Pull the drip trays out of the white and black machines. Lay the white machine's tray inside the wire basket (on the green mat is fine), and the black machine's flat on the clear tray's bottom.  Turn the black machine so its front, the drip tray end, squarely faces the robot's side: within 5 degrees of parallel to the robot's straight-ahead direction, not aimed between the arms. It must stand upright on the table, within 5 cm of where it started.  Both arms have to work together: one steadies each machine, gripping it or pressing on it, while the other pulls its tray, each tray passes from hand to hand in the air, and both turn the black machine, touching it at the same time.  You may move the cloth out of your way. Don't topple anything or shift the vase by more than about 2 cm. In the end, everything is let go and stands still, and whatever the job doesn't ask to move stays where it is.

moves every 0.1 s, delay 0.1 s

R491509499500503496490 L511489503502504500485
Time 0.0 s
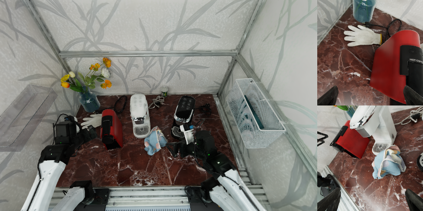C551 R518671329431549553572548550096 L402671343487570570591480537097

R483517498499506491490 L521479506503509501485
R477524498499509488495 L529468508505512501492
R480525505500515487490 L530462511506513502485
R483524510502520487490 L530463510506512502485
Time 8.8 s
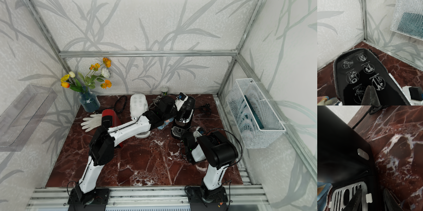C551 R550720369514551585571555456030 L538664381572536559564500423000

R497495508503498499500 L493518494495500507500
R497495507 L494518495495500507500
R497496507 L495518497495500506500
R497496506 L497516497496500505500
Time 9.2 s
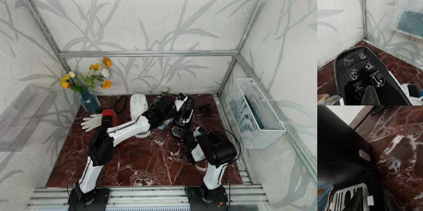C551 R549720369513549586571556457030 L537664380571538559564501423000

R497496506 L497515498496500505500
R498496505 L498515498497500505500
R498497504 L498515499497500504500
R499499501 L498515499497500504500
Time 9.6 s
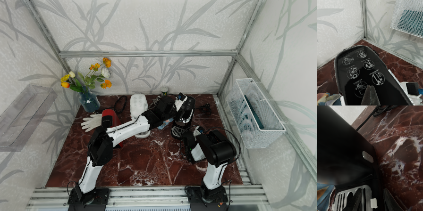C551 R549719371513548587572556458030 L537664380571539559564501423000

L499515499497500504500
L499514499497500504500
L499514499497500504500
L499514499497500503500
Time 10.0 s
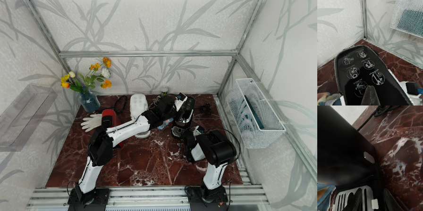C551 R549719371513548587572556459030 L537664380571539559564501423000

L499514499497500503500
L499514499498500503500
L499514499498500503500
L499514499498500503500
L499514499497500503500
L499514499498500503500
R492501503 L499514499498500503500
R484503506 L499514499498500503500
R483503507 L499514499497500503500
R481502505 L499514499497500503500
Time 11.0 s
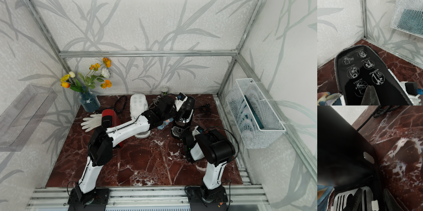C551 R549719371516548586573554457030 L537664380571539559564501423000

R477500499500497503500 L499514499498500503500
R474500493500496504500 L499514499498500503500
R470501487500494505500 L499514499498500503500
R467501483500493506500 L499514499497500503500
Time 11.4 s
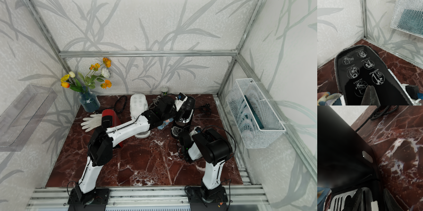C551 R549720371521547586572552454030 L537664380571539559564501423000

R463502481499492506500 L499514499497500503500
R461502481499491507500 L499514499498500503500
R461503481498491507500 L499514499498500503500
R461504482498491508500 L499514499498500503500
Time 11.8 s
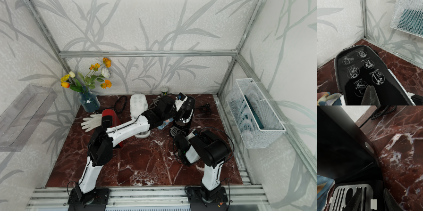C551 R544719366524545586573550453030 L537664380571539559564501423000

R472500482498491509500 L499514499498500503500
R481497483498492509500 L499514499497500503500
R489496484498492508500 L499514499497500503500
R497495486498495505500 L499514499498500503500
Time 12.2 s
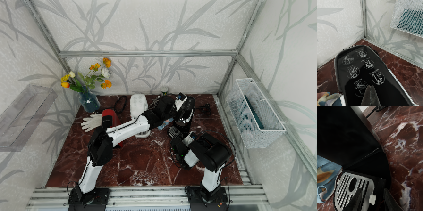C551 R539719361519546587573553457030 L537664380571539559564501423000

R504498487498498502500 L499513499498500503500
R505501489497499501500 L499514499498500503500
R504503491498493496509 L499514499497500503500
R504505492499487492509 L499514499497500503500
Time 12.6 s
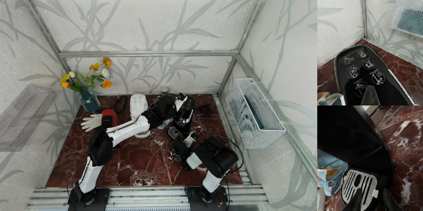C551 R537716359512546588573556461032 L537664380571539559564501423000

R503503493501482488512 L499514499498500503500
R501500496503479487507 L499513499498500503500
R497497499504476486510 L499513499498500503500
R495495500505474486506 L499514499497500503500
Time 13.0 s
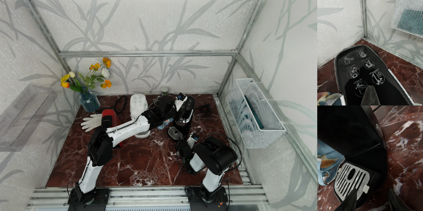C551 R540719357504547588583548471046 L537664380571539559564501423000

R493494500505473486510 L499514499497500503500
R491494498506473486507 L499514499498500503500
R490494497506472486510 L499514499498500503500
R490496496505472486507 L499514499498500503500
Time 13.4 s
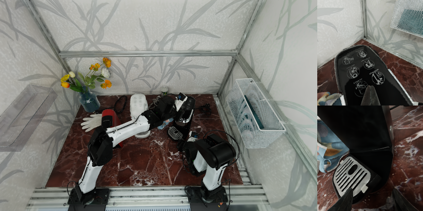C551 R540719358490545589592537492059 L537664380571539559564501423000

R491495496505472486510 L499514499497500503500
R491496495505472486507 L499514499497500503500
R490498493505472486510 L499514499498500503500
R490498492505471486507 L499514499498500503500
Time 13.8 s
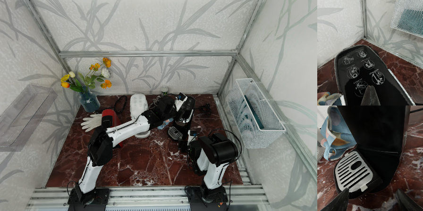C551 R541718358476544587596524514071 L537664380571539559564501423000

R489498491504471486510 L499514499498500503500
R490499491503471486507 L499514499498500503500
R489500492503471486510 L499514499498500503500
R490503492502471486507 L499514499497500503500
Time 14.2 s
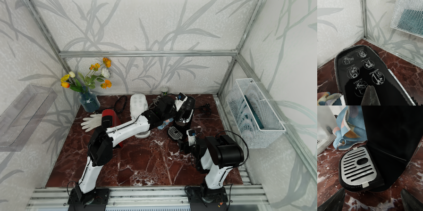C551 R541717358463543582592510537084 L537664380571539559564501423000

R490507489501471486510 L499514499497500503500
R490507488500472486507 L499513499498500503500
R490506488499478491500 L499514499498500503500
R491505488498485495500 L499514499498500503500
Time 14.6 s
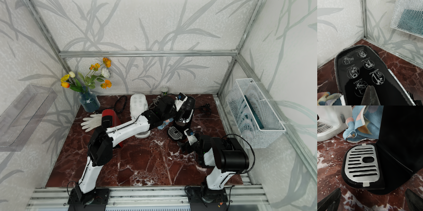C551 R540717358451547574582496557095 L537664380571539559564501423000

R492505488497491498500 L499514499497500503500
R494503490498494500500 L499514499498500503500
R496500494499496501500 L499514499498500503500
R496499495499497501500 L499514499498500503500
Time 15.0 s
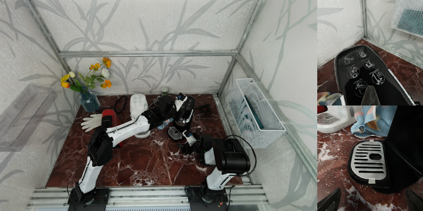C551 R539718357447549569577493563096 L537664380571539559564501423000

R497499496 L499514499497500503500
R498499497 L499514499497500503500
R499500498 L499514499498500503500
R500501498 L499513499498500503500
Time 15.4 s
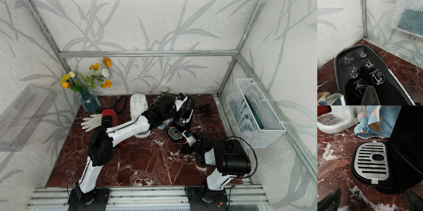C551 R538718356445549568575494565096 L537664380571539559564501423000

R500501499 L499514499498500503500
L499514499497500503500
L499514499498500503500
R495501506503500502500 L499513499498500503500
R489501513506500505500 L499513499498500503500
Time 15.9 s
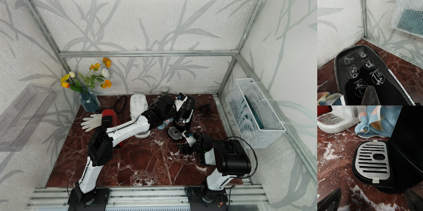C551 R538718355445549567575494566096 L537664380571539559564501423000

R486502518507501506500 L499513499498500503500
R484497522510501507500 L499514499497500503500
R488491525512502506500 L499514499497500503500
R492494523511503505500 L499514499498500503500
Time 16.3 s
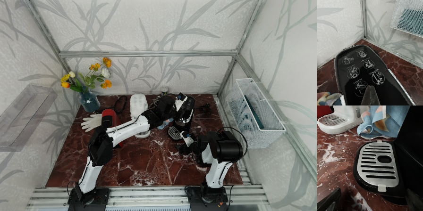C551 R534721358441545567574496567096 L537664380571539559564501423000

R494497520509504505500 L499514499498500503500
R495499517508504504500 L499514499498500503500
R497499513506504503500 L499514499497500503500
R499499509503503502500 L499514499497500503500
